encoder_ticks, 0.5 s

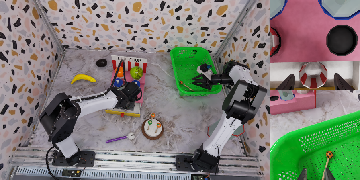R joints -22 125 99 -70 -56 -97, 424 -325 119, 26 79 -55, 95 -31 1, 26. L joints -46 101 64 -37 -13 -38, 286 64 55, 37 -5 -93, -9 -100 2, 58. Camera -102 14 843, 53 0 -85, 4 -100 2
1800,3465,3174,1248,1413,949,26,1520,3200,2782,1631,1895,1613,58

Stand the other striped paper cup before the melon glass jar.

1800,3465,3174,1248,1413,949,26,1520,3235,2768,1656,1892,1614,58
